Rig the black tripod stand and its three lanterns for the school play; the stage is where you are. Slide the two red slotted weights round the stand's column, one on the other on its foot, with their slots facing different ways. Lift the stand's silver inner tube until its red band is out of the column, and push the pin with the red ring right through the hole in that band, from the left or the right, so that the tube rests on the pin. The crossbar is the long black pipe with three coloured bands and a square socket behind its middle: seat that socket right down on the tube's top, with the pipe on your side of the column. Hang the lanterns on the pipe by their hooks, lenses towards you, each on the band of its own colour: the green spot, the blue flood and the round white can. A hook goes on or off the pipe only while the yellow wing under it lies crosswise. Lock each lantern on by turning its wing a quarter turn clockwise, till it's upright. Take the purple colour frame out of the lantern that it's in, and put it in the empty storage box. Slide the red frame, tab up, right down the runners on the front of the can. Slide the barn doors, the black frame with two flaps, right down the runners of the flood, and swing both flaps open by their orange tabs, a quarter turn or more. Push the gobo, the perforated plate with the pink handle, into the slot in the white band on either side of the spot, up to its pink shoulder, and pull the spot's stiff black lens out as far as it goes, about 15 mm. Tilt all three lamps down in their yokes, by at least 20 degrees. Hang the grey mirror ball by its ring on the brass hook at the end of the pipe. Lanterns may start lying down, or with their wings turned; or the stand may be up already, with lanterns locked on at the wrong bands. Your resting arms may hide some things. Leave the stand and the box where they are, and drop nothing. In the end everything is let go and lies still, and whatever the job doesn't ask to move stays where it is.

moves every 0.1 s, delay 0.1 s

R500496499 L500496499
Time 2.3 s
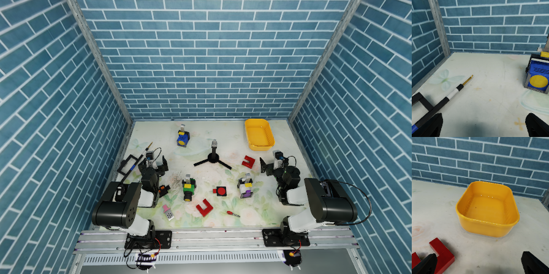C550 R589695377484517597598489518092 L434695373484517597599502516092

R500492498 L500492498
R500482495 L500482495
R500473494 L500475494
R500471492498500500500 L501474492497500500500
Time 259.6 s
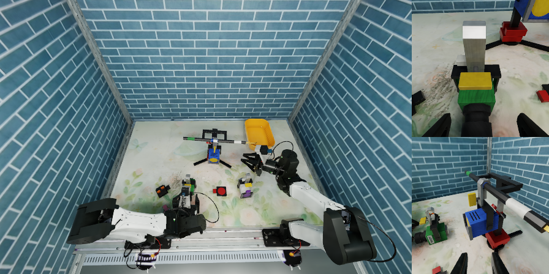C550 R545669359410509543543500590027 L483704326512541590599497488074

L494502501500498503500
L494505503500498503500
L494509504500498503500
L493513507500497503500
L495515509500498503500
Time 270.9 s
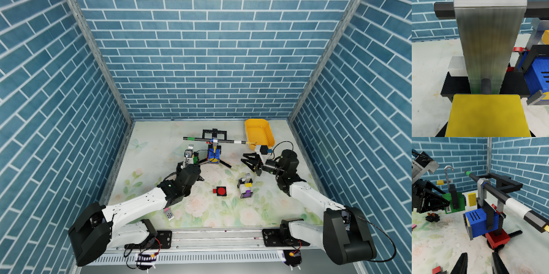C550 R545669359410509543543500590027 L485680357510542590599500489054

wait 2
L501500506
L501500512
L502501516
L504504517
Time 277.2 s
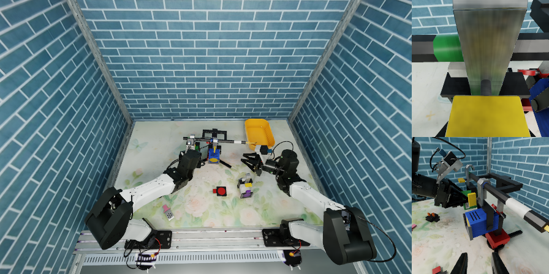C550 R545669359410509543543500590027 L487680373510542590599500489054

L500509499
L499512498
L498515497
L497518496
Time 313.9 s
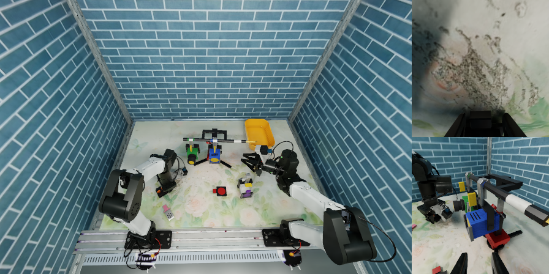C550 R545669359410509543543500590027 L452719340498600495554496416042

L499498503498499505500
L499498503499499503500
L499498503
L499498503
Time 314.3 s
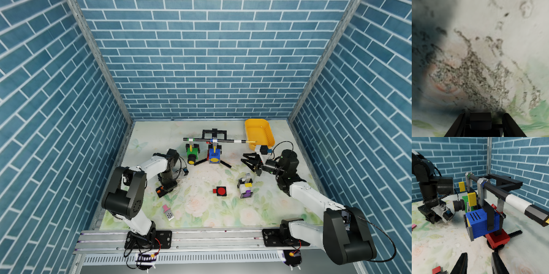C550 R545669359410509543543500590027 L452719340494600493555497416042

L499498503
L499498503
L499498503
L499498502
L500498501
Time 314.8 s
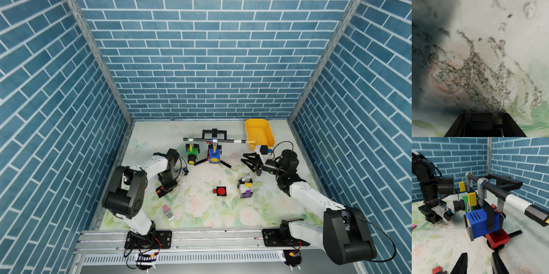C550 R545669359410509543543500590027 L452719340494599492555497416042

hold
L500498501
hold
L500498501
L501498500
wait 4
L500498500500500500460
L500498500500500500460
L500499500500500500480
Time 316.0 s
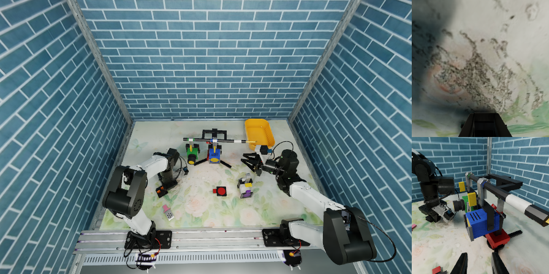C550 R545669359410509543543500590027 L452719341493600492555497416021

L500499499500500500480
L500499499500500500480
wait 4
L495492496
L491485494
L481472487
L472462482
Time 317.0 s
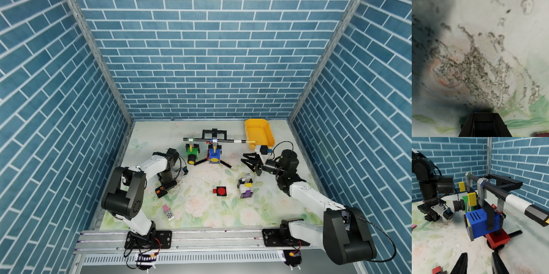C550 R545669359410509543543500590027 L451717340493599492555497417021

L491456485510496494490
L514455489517493489490
L537459495524490484490
L550466496525486480490
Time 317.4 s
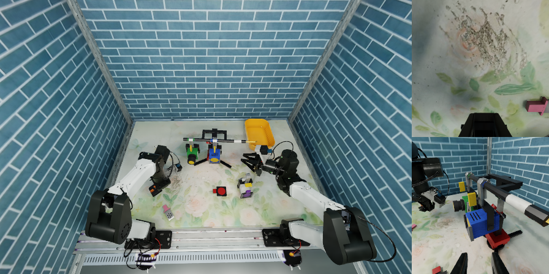C550 R545669359410509543543500590027 L449702337499600508560507420021

L552473499524483479490
L551473506525481478490
L550471512527479478490
L548469516529478478490
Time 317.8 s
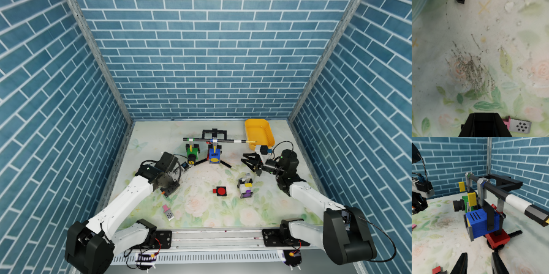C550 R545669359410509543543500590027 L465692334515594532569513429021

L549465519531476477490
L549461521534474475490
L552455523537472473490
L553450525539470470490
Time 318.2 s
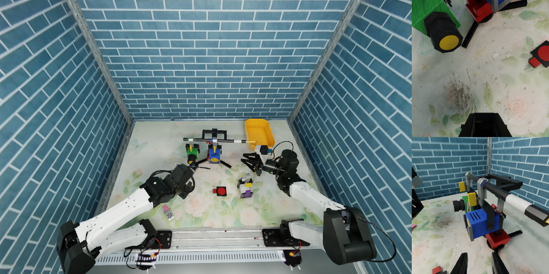C550 R545669359410509543543500590027 L482685334525578558580518442021

L553445526541469468490
L552442526543468467490
L545442523540470468490
L537441520537473468490
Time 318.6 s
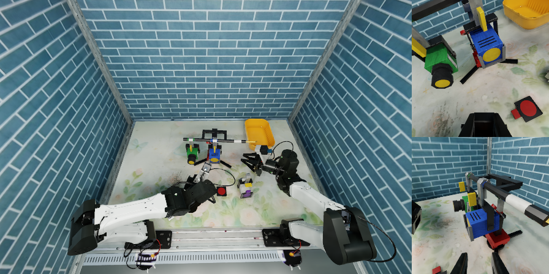C550 R545669359410509543543500590027 L502676337524548584592517464021

L526443517530478471490
L519448514525482474490
L511460515518486480490
L507472515513490485490
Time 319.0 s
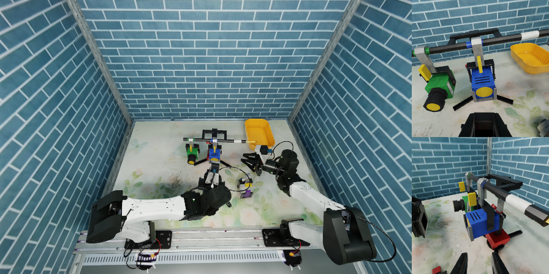C550 R545669359410509543543500590027 L512667342515521597599506484021

L503481516509494489490
L500486516507496492490
L498489513505496494490
L499493508504498496490
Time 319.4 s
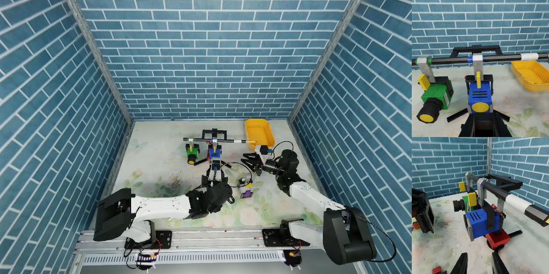C550 R545669359410509543543500590027 L514663346511512599599499489021

L500496504503499497490
L499497504502499497490
L498499504502499498490
L498499503
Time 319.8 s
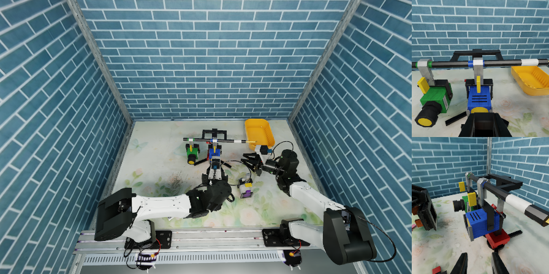C550 R545669359410509543543500590027 L514662347511511599599497489021

L499499503
L498500503
L498500503
L498500503
L498500503
L498500503
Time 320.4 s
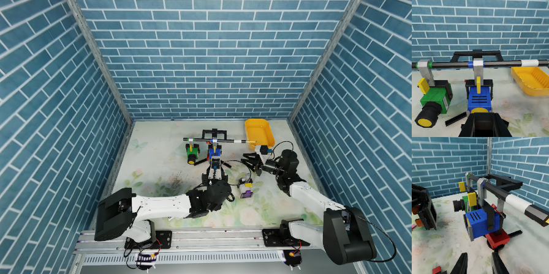C550 R545669359410509543543500590027 L514661347511511599599497489021

L499501502
hold
hold
hold
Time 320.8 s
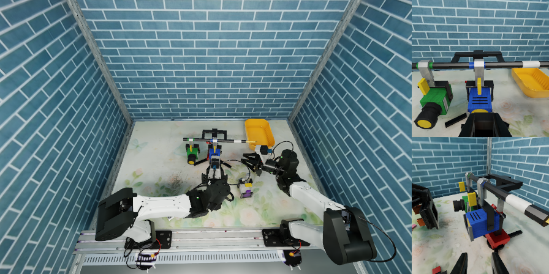C550 R545669359410509543543500590027 L514661347511509599599496490021

hold
hold
hold
hold
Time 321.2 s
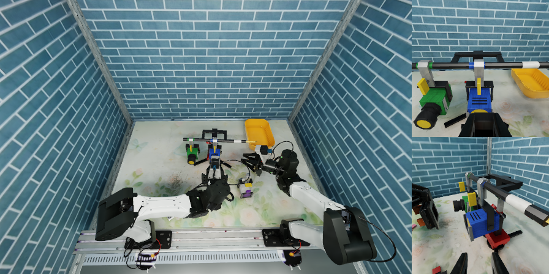C550 R545669359410509543543500590027 L514661347511509599599496489021

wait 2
L499500509
L498500517
L499500526501500500490
L502499526
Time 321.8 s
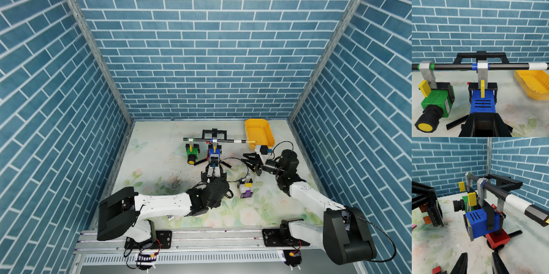C550 R545669359410509543543500590027 L512662351508509599600497492021

L506497520502503499490
L507495516502504498490
L508494514502505497490
L507494512501504497490
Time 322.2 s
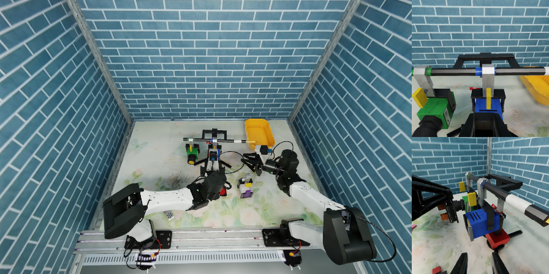C550 R545669359410509543543500590027 L511664358507509599600498493021

L507496509501504498490
L508498506501504498490
L508498505501503498490
L507500504501503497490
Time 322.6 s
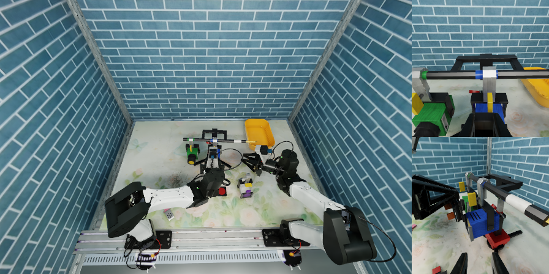C550 R545669359410509543543500590027 L511665361508509599600498493021

L507502504501502498490
L506501504501502498490
L505500503
L504498501501502498490
